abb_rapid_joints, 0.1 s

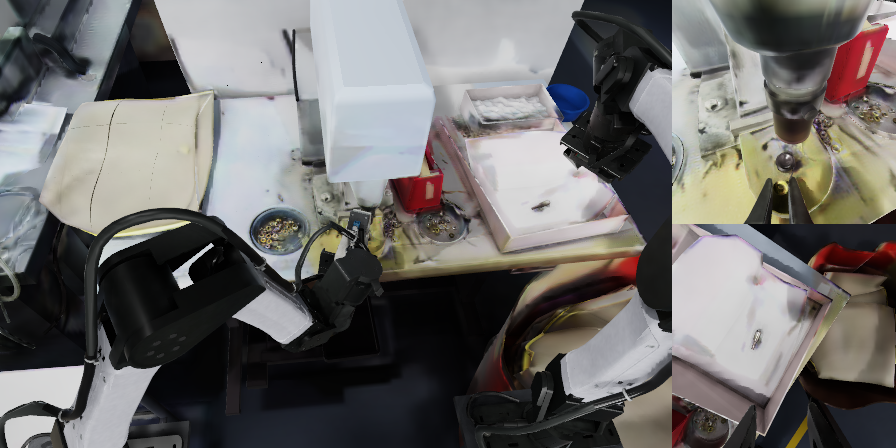R joints -16 94 84 -62 17 37, 339 -452 189, 22 -35 -91, -82 -57 2, 34. L joints -62 124 54 42 -37 -18, 322 -76 41, 87 -33 -37, -36 -93 -1, 10. Camera -112 12 716, 58 -6 -81, -9 -100 1
T_ROB_R: MoveAbsJ [-15.8,93.6,84.3,-62.1,16.6,37.1], vmax, fine, tool0;
T_ROB_R: g_MoveTo 33.9;
T_ROB_L: MoveAbsJ [-62.2,124.5,54.1,41.8,-37.1,-17.5], vmax, fine, tool0;
T_ROB_L: g_MoveTo 10.3;

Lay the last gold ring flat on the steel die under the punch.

T_ROB_R: g_MoveTo 34.2;
T_ROB_L: MoveAbsJ [-62.2,124.4,54.0,41.3,-37.0,-17.6], vmax, fine, tool0;
T_ROB_L: g_MoveTo 5.7;
